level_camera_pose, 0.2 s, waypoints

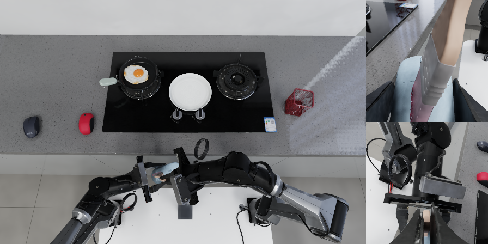R -54 667 82, -82 58 -4, -29 -34 90, 5. L -72 814 119, 89 36 28, 26 11 -96, 55. Camera 893, -1 93 36, 100 1 0
R486667270418558496471466590005 L482704280589536528526511404055

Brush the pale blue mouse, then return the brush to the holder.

R489668275419558500477468592000 L482703280588537529527511404015
